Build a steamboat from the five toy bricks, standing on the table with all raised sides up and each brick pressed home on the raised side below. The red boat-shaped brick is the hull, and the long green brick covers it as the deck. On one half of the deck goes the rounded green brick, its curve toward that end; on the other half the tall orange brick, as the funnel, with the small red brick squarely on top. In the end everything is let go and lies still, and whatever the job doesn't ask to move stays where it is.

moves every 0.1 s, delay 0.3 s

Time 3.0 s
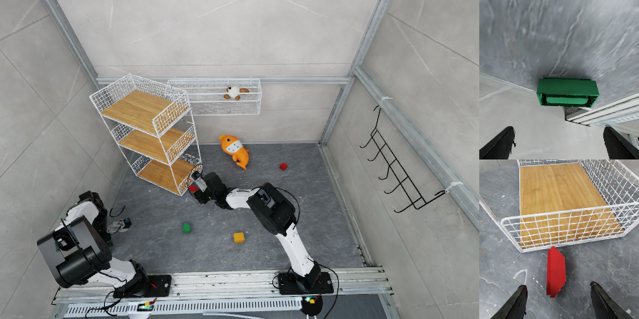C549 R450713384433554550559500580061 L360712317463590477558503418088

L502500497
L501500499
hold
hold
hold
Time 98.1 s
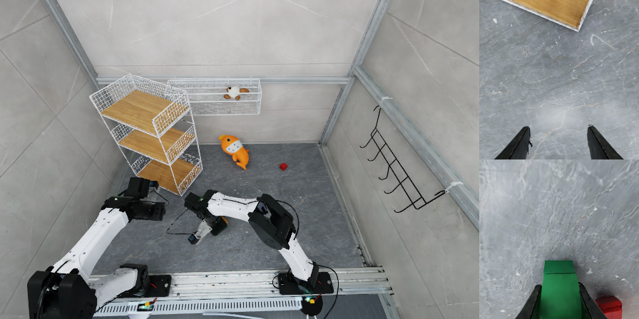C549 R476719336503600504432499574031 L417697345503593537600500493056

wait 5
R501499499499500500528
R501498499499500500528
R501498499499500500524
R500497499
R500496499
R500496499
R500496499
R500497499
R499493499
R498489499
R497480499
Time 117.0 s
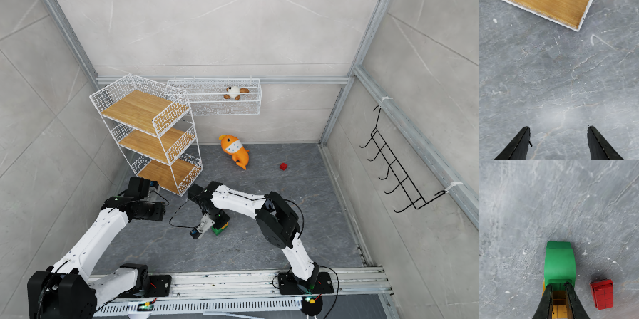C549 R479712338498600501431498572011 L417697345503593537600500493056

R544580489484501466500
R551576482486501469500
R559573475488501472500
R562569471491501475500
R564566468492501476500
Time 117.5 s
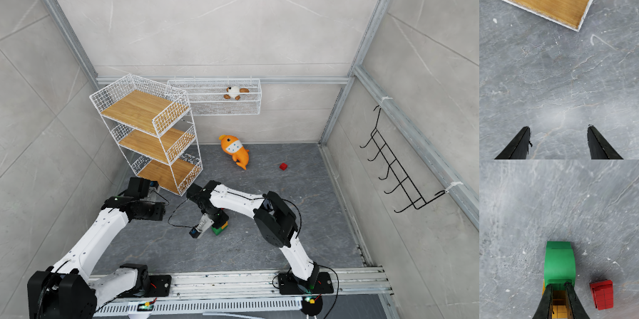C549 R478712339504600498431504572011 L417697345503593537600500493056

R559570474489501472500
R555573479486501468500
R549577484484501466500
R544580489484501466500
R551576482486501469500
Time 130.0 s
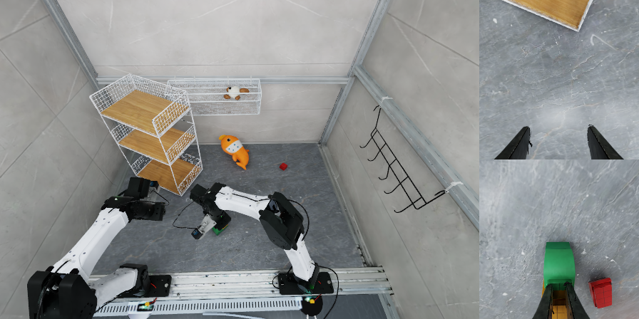C549 R479712338497600501430497571011 L417697345503593537600500493057

R559572475488501472500
R563569471490500475500
R565566468492500476500
R560569473489501472500
R556573478486501467500
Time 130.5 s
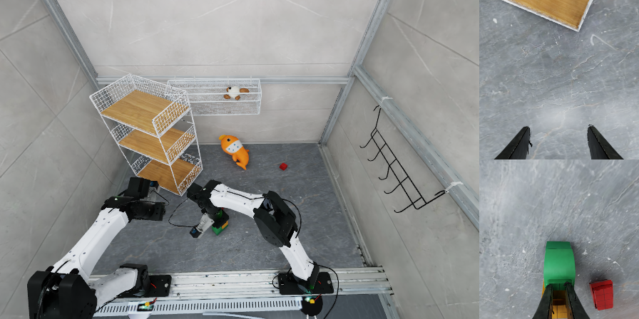C549 R479712339500600499430501571011 L417697345503593537600500493057

R550576484484501465500
R545580489484501466500
R552576482486501469500
R559572474488501472500
R563569471490500475500
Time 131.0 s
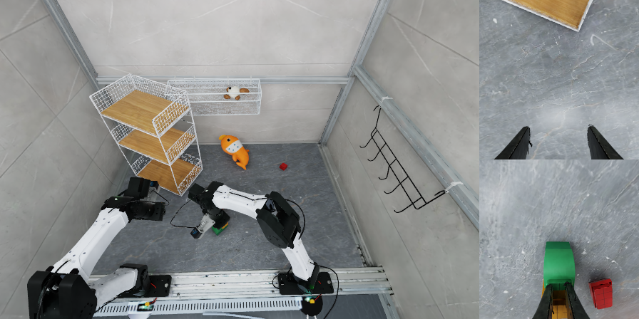C549 R478712339502600498430502571011 L417697345503593537600500493057

R565566468491500476500
R560569473489501472500
R556573478486501468500
R550576484484501465500
R545580489484501466500
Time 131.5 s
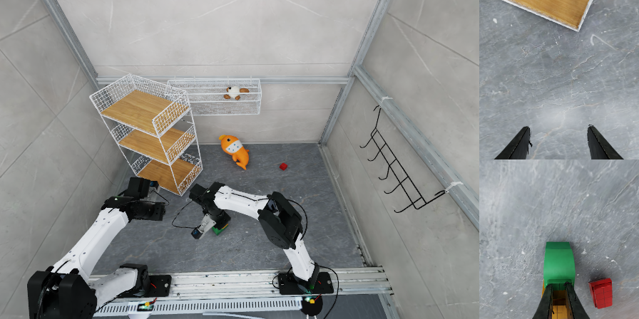C549 R479712338496600502430496571011 L417697345503593537600500493057

R552576482486501468500
R559572474488501472500
R563569470490500475500
R565566468491500476500
R560569473489501472500
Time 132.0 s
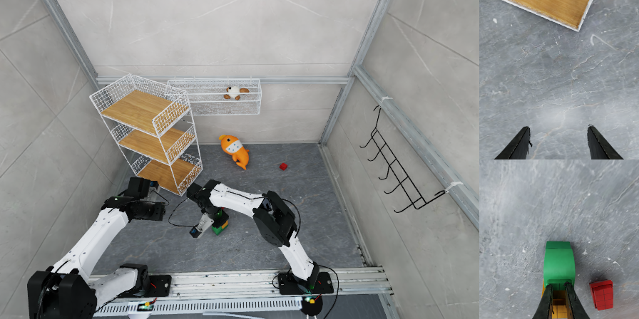C549 R478712339502600498430503571011 L417697345503593537600500493057

R556573478486501467500
R550576484484501465500
R545580488484501466500
R552576481486501469500
R559572474488501472500
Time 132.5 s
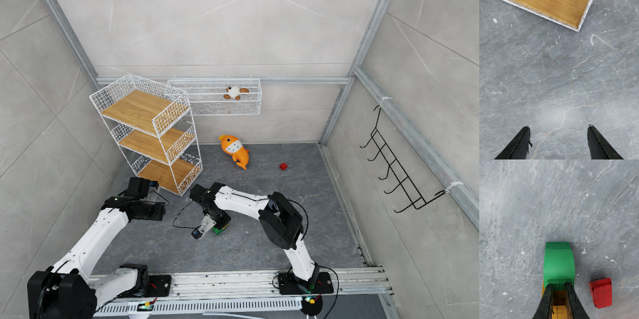C549 R479712339499600500430500571011 L417697345503593537600500493057

R542551481493500482500
R524529488496500491500
R510512493498500496500
R497497498501500502500
R499500498
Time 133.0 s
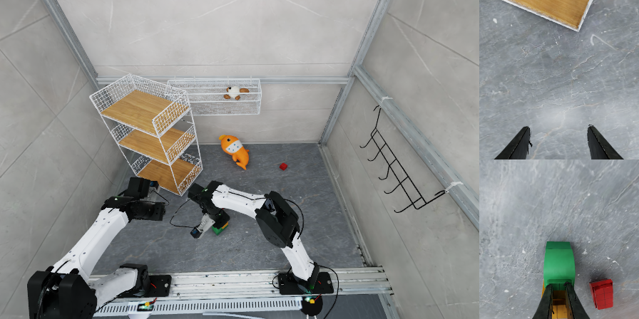C549 R479712339500600500430500571011 L417697345503593537600500493057

R500501498
R501501499
R501501499
R501501499
R501501499
R501501499
R501501499
R511515496498501494500
R520529494495500489500
R532545489493500482500
R543560484490500476500
R545573486488500472500
R546583488485500468500
R552576482486500470500
R559572475488500472500
R563569471491500475500
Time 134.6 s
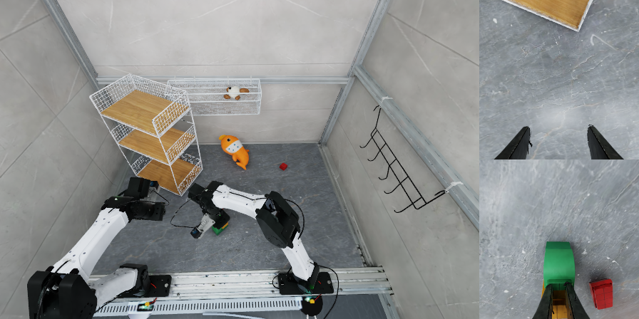C549 R479712339502600498430503571011 L417697345503593537600500493057

R565565468491500476500
R560569473489500472500
R556573478486500468500
R550576484484500466500
R544579489484500466500
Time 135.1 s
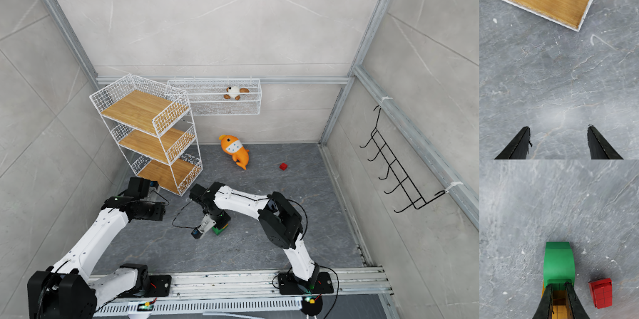C549 R479712338496600502430496571011 L417697345503593537600500493057

R551576482486500468500
R559572475488500471500
R563569471490500475500
R565565468492500476500
R560569473489500472500
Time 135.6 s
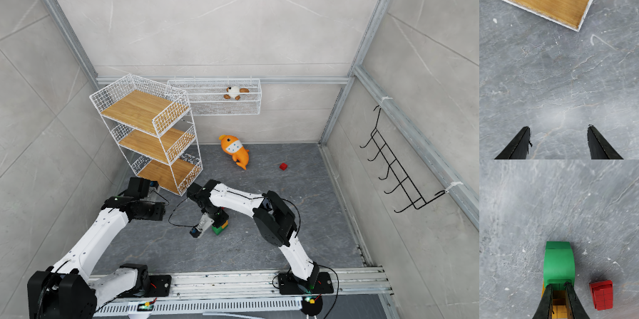C549 R478712339502600498430503571011 L417697345503593537600500493057

R555573479486501468500
R549576484484501466500
R544579489484501466500
R551576482486501469500
R559572475488500472500
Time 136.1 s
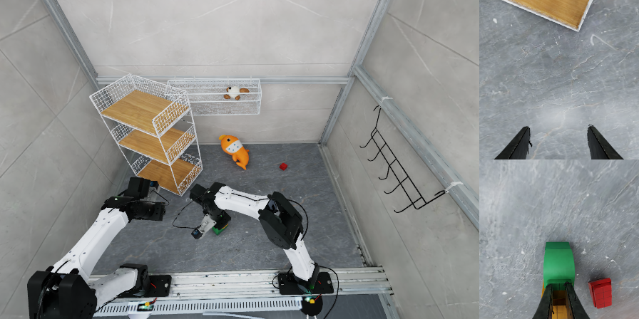C549 R479712339499600500430500571011 L417697345503593537600500493057

R562569471490500475500
R565565468491500476500
R560569473489501472500
R555572478486501468500
R549576484484501466500
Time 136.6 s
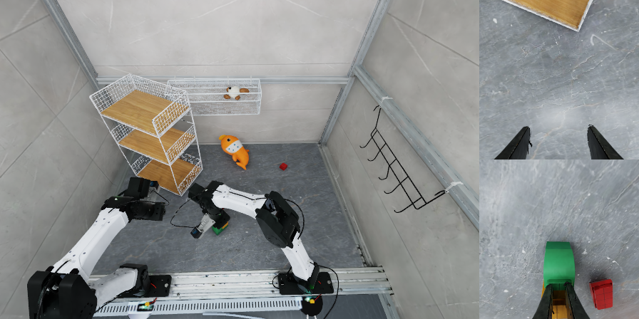C549 R479712339498600501430498571011 L417697345503593537600500493057

R544579489484500466500
R551576482486501469500
R559572475488501472500
R562568471491501475500
R565565468492500476500
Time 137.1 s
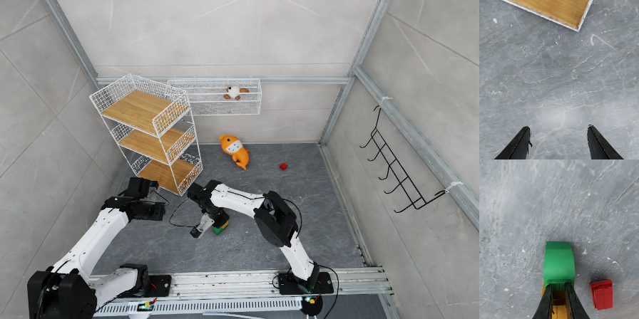C549 R478712339503600497430504571011 L417697345503593537600500493057

R560569473489501472500
R555573478486501468500
R549576484484501466500
R544579489484501466500
R551575482486501469500
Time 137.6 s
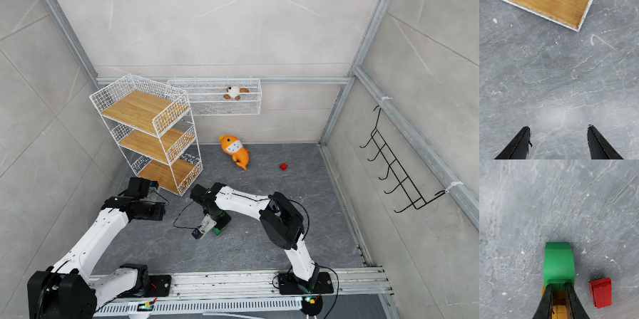C549 R479712339497600501429497571011 L417697345503593537600500493057

R559572475488501472500
R562568471490501475500
R564565468491501476500
R559569473489501472500
R555572478486501468500
